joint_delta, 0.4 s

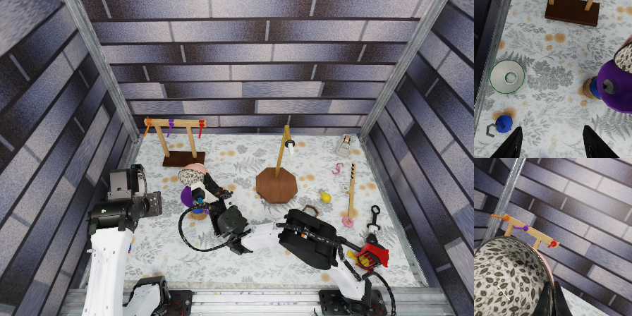R joints 67 129 75 76 45 -44, 331 159 235, 91 32 26, 18 -87 45, 5. L joints 8 54 63 -64 0 0, 239 334 229, 56 8 -82, 13 -99 0, 60. Camera -120 59 893, 63 0 -78, 0 -100 0

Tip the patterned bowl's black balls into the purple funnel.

R514373443375534548495 L500500500500500500501
